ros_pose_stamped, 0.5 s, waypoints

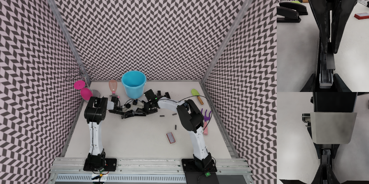R 360 79 59, -1 73 -69, 100 0 -1, 9. L 365 115 12, -1 -92 -38, -100 0 2, 31. Camera -120 53 885, 64 2 -77, 1 -100 -2
right_pose: {position: {x: 0.3595, y: 0.0793, z: 0.0592}, orientation: {x: -0.650, y: -0.649, z: -0.276, w: 0.284}}
right_gripper: {position: 0.0090}
left_pose: {position: {x: 0.3646, y: 0.1147, z: 0.0120}, orientation: {x: 0.592, y: -0.584, z: 0.386, w: 0.400}}
left_gripper: {position: 0.0314}

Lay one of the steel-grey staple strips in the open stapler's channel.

right_pose: {position: {x: 0.3634, y: 0.0803, z: 0.0606}, orientation: {x: -0.657, y: -0.643, z: -0.277, w: 0.279}}
right_gripper: {position: 0.0040}
left_pose: {position: {x: 0.3646, y: 0.1148, z: 0.0120}, orientation: {x: 0.592, y: -0.583, z: 0.386, w: 0.400}}
left_gripper: {position: 0.0190}
